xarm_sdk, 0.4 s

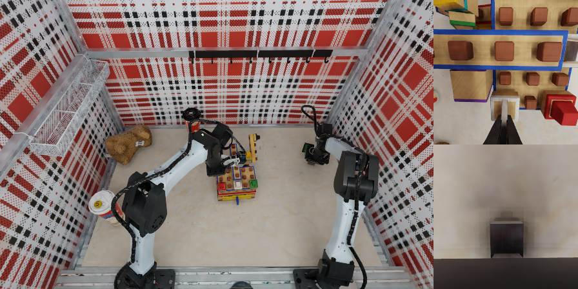R 506 -408 19, 32 -11 -94, -33 -95 0, 32. L 366 50 158, 25 -17 -95, -97 -7 -24, 5. Camera -122 57 899, 64 0 -77, -1 -100 -1
right.set_servo_cartesian([505.7, -408.0, 18.6, -180.0, -19.6, -19.1])
right.set_gripper_position(294)
left.set_servo_cartesian([366.4, 49.6, 158.4, -166.0, -10.5, -88.2])
left.set_gripper_position(48)

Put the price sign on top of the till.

right.set_gripper_position(164)
left.set_servo_cartesian([364.3, 55.1, 140.1, -168.1, -9.0, -87.6])
left.set_gripper_position(0)
